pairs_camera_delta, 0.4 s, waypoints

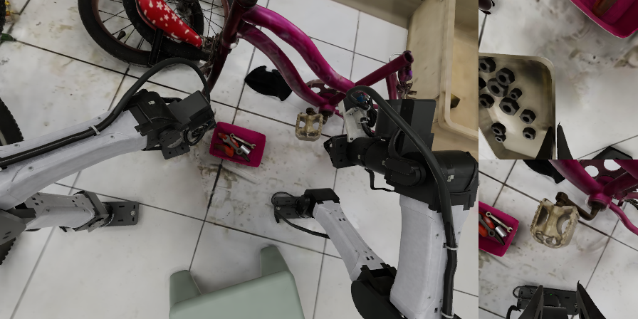R 232 -38 533, -14 -23 96, 98 -16 10, 31. L -183 -58 604, -21 -1 98, 34 94 8, 3. Camera 721, 13 -22 -97

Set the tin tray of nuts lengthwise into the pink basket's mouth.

R: position x=+0 y=+0 z=+0 rotation rx=+0.0 ry=+0.1 rz=+0.0 grip=-1 | L: position x=+152 y=+32 z=+8 rotation rx=-3.4 ry=+9.5 rz=+28.2 grip=-3
